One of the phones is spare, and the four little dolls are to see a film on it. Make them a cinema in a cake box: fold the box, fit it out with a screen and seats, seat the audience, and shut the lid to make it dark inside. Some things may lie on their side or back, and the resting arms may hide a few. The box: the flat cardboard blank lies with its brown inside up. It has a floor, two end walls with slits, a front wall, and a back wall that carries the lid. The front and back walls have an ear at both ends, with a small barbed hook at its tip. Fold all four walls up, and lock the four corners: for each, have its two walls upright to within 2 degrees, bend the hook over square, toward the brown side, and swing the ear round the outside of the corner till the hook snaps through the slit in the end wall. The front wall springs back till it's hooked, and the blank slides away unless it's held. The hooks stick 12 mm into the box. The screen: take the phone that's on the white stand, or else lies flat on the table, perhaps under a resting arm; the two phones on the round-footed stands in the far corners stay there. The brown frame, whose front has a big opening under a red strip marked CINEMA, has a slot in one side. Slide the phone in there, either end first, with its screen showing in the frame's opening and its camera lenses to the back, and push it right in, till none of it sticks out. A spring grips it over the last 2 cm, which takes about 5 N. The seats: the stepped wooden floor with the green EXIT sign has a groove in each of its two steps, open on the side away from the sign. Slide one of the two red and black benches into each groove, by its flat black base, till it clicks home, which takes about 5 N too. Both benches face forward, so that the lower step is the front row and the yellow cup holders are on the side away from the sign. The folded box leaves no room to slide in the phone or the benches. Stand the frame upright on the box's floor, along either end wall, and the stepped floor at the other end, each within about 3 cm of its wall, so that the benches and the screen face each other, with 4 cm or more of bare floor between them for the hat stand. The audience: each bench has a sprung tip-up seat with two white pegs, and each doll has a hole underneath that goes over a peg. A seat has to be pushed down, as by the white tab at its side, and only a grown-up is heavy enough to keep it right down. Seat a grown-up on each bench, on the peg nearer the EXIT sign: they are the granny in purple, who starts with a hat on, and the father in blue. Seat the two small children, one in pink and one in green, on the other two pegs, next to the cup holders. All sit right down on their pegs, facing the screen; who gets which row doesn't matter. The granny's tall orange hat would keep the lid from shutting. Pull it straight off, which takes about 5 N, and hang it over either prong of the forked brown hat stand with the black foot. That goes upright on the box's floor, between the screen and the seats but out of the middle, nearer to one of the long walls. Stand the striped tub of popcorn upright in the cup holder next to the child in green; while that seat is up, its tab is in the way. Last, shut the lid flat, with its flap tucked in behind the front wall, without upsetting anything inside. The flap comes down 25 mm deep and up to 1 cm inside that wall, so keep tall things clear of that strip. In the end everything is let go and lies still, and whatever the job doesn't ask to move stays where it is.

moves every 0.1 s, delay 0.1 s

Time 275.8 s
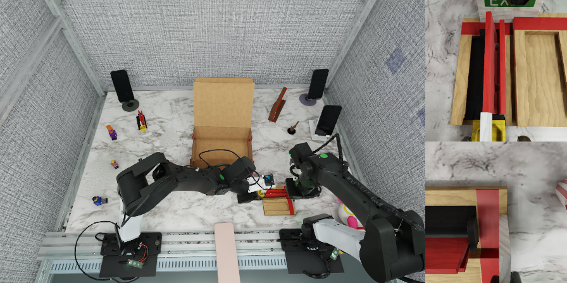C556 R571702326500600500600500502006 L540704330571570502502501400032

L489485501499499503500
L491499502498499504500
L494507502498499505500
L496507503499499504500
L498505504
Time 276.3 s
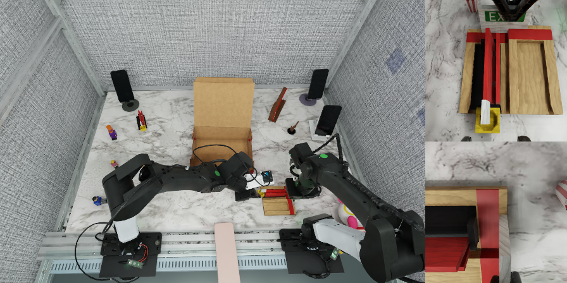C556 R571702327500600500600500503006 L538697329571570502502500400032

L499504505
L500503505
L501502504
L502501503
L503501503
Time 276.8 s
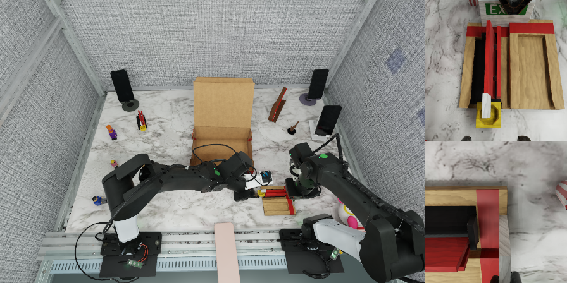C556 R571702327500600500600500503006 L537698329570571502503500400032

L501503502
L500504501
L499504501
L500503501
L500502500
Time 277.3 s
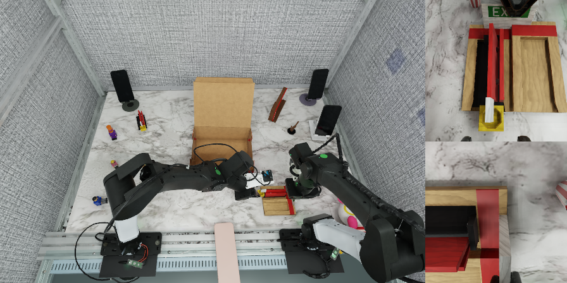C556 R571702327500600500600500503006 L537698330570572502503500400032

hold
hold
hold
L485481508497493503512
L471463517494486507512
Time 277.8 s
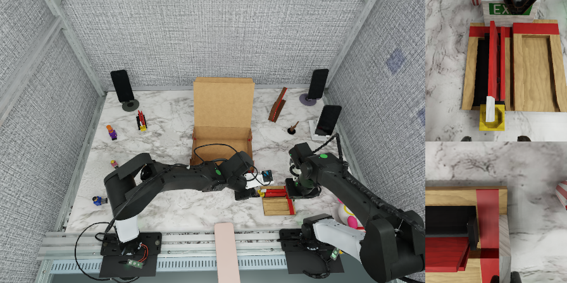C556 R571702327500600500600500503006 L537699330569573503504500400036

L458444524493480509507
L453429527493477509500
L448432522492476510500
L444443517490475512500
L439456515489474514500
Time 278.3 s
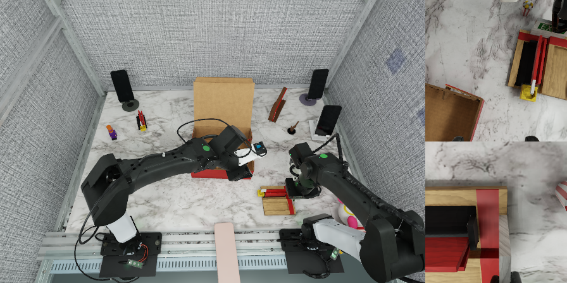C556 R571702327500600500600500503006 L526675343562577515527497404043

L436460514489473514500
L439470514491475512500
L442478512493478510500
L445486510494480509500
L461491504495486507500
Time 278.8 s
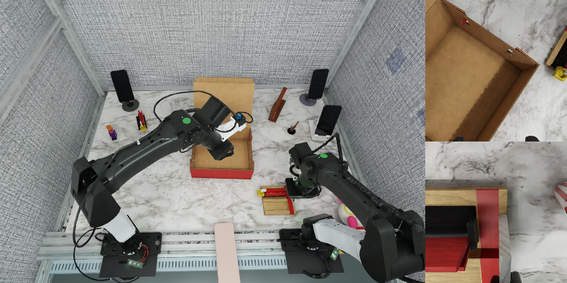C556 R571702327500600501600500503006 L507662353545586525555496417043

L463491506497487505500
L462492509498486503500
L455493515499484503500
L461492512500486502500
L463492511501487502500
